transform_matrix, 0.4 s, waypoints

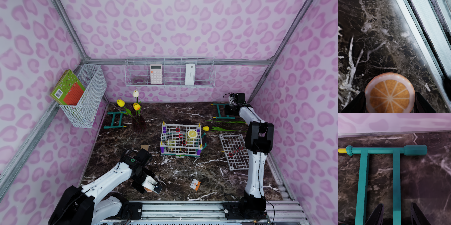R 617 -371 49, 61 -3 -79, -4 -100 0, 34. L 110 177 41, -16 -29 -94, -86 51 -1, 57. Camera -81 59 886, 63 1 -77, 0 -100 -1
right matrix: 0.790 -0.043 0.612 0.617 -0.034 -0.999 -0.026 -0.371 0.612 0.000 -0.791 0.049; gripper: 0.034
left matrix: -0.480 -0.862 -0.163 0.110 -0.812 0.507 -0.288 0.177 0.331 -0.006 -0.944 0.041; gripper: 0.057

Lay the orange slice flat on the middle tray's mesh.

right matrix: 0.789 -0.037 0.613 0.617 -0.026 -0.999 -0.026 -0.371 0.614 0.005 -0.789 0.049; gripper: 0.035
left matrix: -0.481 -0.862 -0.163 0.110 -0.811 0.508 -0.291 0.176 0.334 -0.007 -0.943 0.055; gripper: 0.050
